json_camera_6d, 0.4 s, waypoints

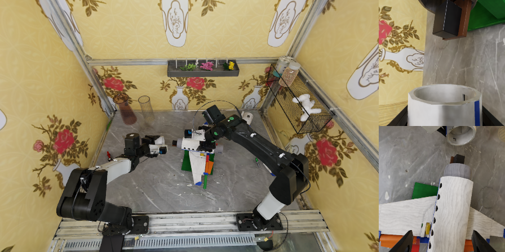R 46 82 753, -48 39 79, -1 -90 44, 69. L -174 93 865, 52 -25 82, 6 96 26, 68. Camera 849, 0 -64 -77
{"right": {"position": [0.046, 0.082, 0.753], "rotation": [-0.878, -0.202, -0.434, -0.011, -0.897, 0.442], "gripper": 0.069}, "left": {"position": [-0.174, 0.093, 0.865], "rotation": [0.850, 0.086, -0.519, 0.059, 0.965, 0.256], "gripper": 0.068}}

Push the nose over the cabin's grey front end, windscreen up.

{"right": {"position": [0.046, 0.082, 0.753], "rotation": [-0.878, -0.202, -0.433, -0.011, -0.897, 0.442], "gripper": 0.070}, "left": {"position": [-0.147, 0.083, 0.854], "rotation": [0.797, 0.255, -0.548, -0.056, 0.934, 0.353], "gripper": 0.054}}
